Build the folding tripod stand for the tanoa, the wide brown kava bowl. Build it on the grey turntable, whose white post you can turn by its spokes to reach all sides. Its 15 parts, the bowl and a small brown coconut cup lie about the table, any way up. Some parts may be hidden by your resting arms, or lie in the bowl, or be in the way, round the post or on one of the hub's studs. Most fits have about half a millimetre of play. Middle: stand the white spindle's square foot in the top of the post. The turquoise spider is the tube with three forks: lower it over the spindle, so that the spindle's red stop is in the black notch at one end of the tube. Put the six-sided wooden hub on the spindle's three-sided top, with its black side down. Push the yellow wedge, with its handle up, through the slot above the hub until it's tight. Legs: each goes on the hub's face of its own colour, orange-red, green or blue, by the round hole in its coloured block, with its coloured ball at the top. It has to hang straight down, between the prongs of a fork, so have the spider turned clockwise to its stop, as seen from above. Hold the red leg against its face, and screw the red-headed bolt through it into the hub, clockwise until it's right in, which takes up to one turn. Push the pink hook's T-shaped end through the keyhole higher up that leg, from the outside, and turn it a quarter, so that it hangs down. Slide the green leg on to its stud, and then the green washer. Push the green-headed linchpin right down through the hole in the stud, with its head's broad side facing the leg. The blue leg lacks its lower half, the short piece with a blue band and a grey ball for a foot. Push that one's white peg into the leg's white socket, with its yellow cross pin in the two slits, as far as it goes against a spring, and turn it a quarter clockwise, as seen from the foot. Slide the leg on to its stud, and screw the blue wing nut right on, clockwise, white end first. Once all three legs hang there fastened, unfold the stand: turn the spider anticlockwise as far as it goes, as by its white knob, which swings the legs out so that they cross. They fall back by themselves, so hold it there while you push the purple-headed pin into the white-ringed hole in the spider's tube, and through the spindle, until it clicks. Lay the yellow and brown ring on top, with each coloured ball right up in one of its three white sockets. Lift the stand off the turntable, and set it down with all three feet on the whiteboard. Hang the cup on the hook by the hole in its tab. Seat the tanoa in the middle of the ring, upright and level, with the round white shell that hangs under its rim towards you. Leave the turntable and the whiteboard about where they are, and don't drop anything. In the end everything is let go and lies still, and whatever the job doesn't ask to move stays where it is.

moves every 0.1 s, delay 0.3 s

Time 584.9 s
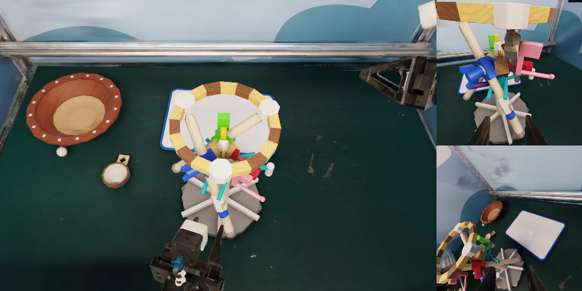C557 R560590343426536556567549557031 L498625293531514594595494469041

L497524503491493480500
L497523504491493480500
L497521506493494485500
L496520507494495490500
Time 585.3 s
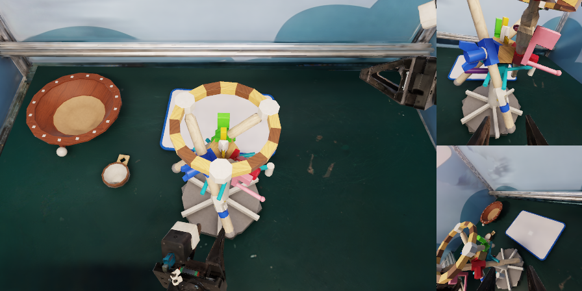C557 R560590343426536556567549557031 L498631293530516594593474475041

L496519509496496495500
L496518509497498500500
L497517510498499503500
L497516509499499505500
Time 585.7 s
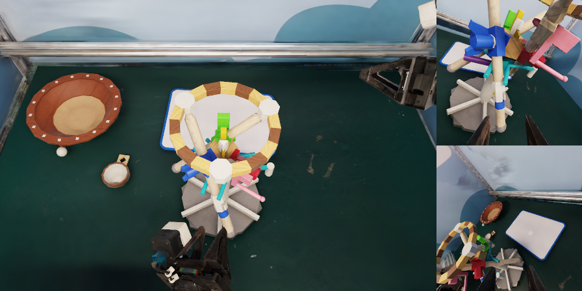C557 R560590343426536556567549557031 L499634294529517594588456481041

L497515507499500506500
L497515503499500507500
L496514502499500507500
L496514502499500507500
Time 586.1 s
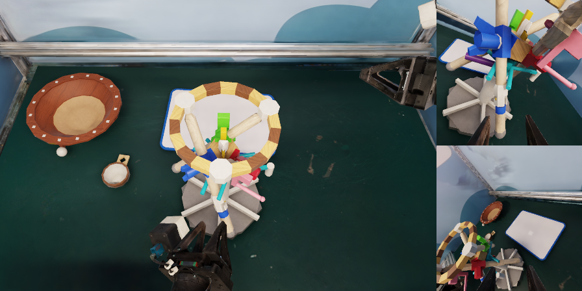C557 R560590343426536556567549557031 L499635297528517595586451484041

L495514502499500507500
L495514502499500507500
L496513501500500507500
L497510501500500506500
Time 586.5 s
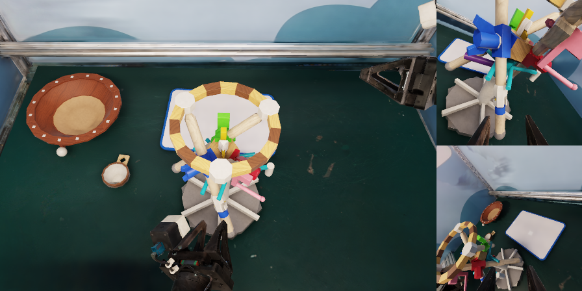C557 R560590343426536556567549557031 L500635297528517594586451483041

L498506500500500504500
L498502500
hold
hold
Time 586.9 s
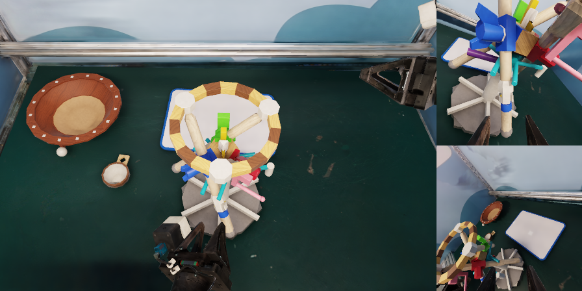C557 R560590343426536556567549557031 L499638297527519594588456484041

hold
hold
hold
L505498507500502498500
